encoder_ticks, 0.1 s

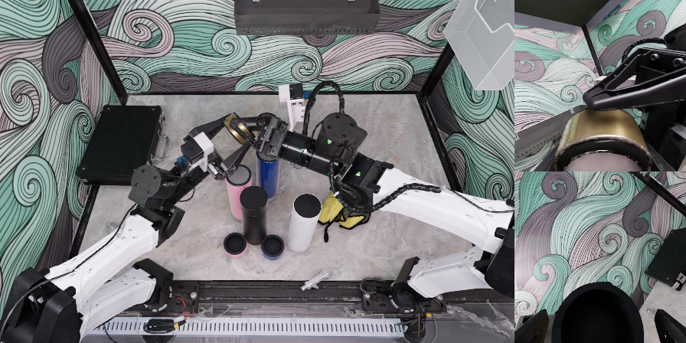R joints 55 78 60 22 -14 58, 230 81 394, 38 92 7, 53 -15 -84, 93. L joints -29 52 25 55 25 9, 227 93 388, 49 -77 42, -69 -63 -35, 63. Camera -176 46 858, 55 1 -83, 1 -100 -1
2674,2937,2732,2294,1891,2711,93,1714,2645,2331,2675,2338,2153,63

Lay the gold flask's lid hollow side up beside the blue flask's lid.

2674,2937,2732,2294,1891,2711,89,1714,2645,2331,2675,2338,2153,47
